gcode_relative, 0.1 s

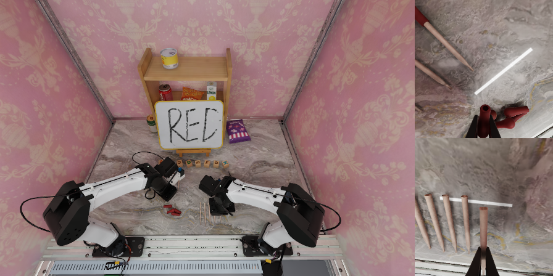R 128 -117 39, -2 4 -100, 8 -100 -4, 5. L 201 108 56, 7 -18 -98, -64 -76 10, 13. Camera -122 -64 874, 63 0 -78, -1 -100 -1

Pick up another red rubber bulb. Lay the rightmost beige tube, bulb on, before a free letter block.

T1 G91 G1 X1.3 Y0.7 Z3.1 A0.8 B0.3 C0.7 S0.9
T2 G91 G1 X2.5 Y-3.3 Z1.2 A-0.9 B-1.7 C-3.3 S9.4
